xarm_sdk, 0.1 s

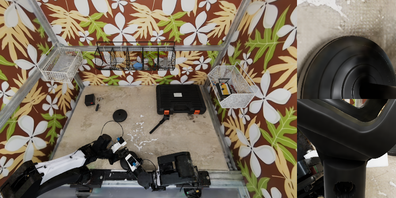R 95 68 107, 72 69 -9, 70 -72 1, 16. L 108 101 35, 0 -71 -70, -70 -50 50, 0. Camera -101 -70 889, 62 2 -79, 1 -100 -2
right.set_servo_cartesian([94.8, 68.4, 106.7, 175.8, -84.6, 48.3])
right.set_gripper_position(148)
left.set_servo_cartesian([107.8, 101.3, 34.6, 144.4, -30.0, -34.7])
left.set_gripper_position(0)

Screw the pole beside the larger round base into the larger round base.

right.set_servo_cartesian([91.8, 61.9, 84.4, 149.2, -80.2, 62.1])
right.set_gripper_position(0)
left.set_servo_cartesian([93.5, 119.2, 15.6, 146.6, -24.9, -35.0])
